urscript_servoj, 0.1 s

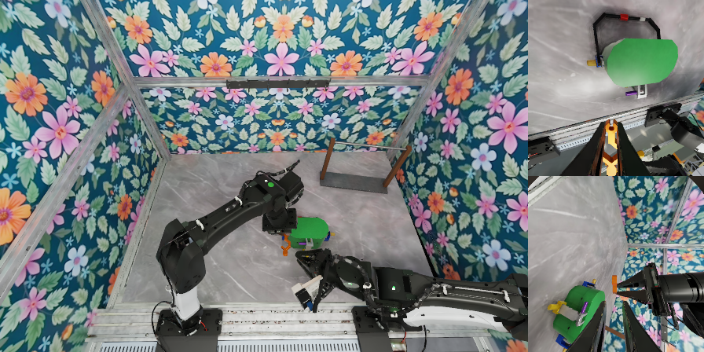R joints 76 45 28 -7 22 -76, 133 -33 201, 56 72 -41, 31 27 91, 22. L joints -47 103 95 -70 13 -45, 226 1 174, -4 -28 -96, -7 -96 28, 15. Camera -114 71 888, 63 0 -78, -2 -100 -1
servoj([1.3314, 0.7896, 0.4856, -0.1226, 0.3869, -1.3293]) # right
rq_move(195) # right
servoj([-0.8287, 1.7986, 1.6551, -1.2296, 0.2183, -0.7853]) # left
rq_move(213) # left

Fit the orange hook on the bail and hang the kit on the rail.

servoj([1.3356, 0.7819, 0.4618, -0.0728, 0.3719, -1.3467]) # right
rq_move(194) # right
servoj([-0.8292, 1.7988, 1.6527, -1.2238, 0.2165, -0.7876]) # left
rq_move(255) # left
